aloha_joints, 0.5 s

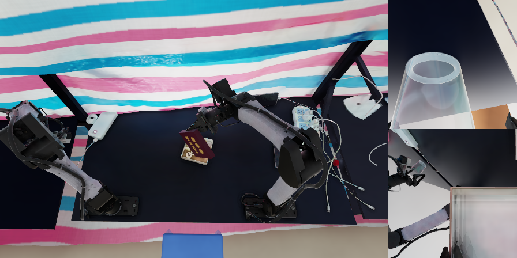R joints 32 98 76 -45 -54 75, 248 6 187, -22 82 -53, -59 -54 -59, 3. L joints 45 117 85 -72 -28 73, 173 601 55, -48 19 -85, -49 -87 8, 91. Camera -119 -19 898, 46 1 -89, 1 -100 -1
[0.790, 2.047, 1.488, -1.254, -0.488, 1.280, 0.99, 0.553, 1.708, 1.332, -0.778, -0.945, 1.307, 0.04]

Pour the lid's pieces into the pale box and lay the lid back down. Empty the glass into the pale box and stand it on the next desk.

[0.785, 1.984, 1.651, -1.402, -0.490, 1.274, 1.00, 0.728, 1.469, 1.296, -0.898, -0.266, 0.952, 0.01]
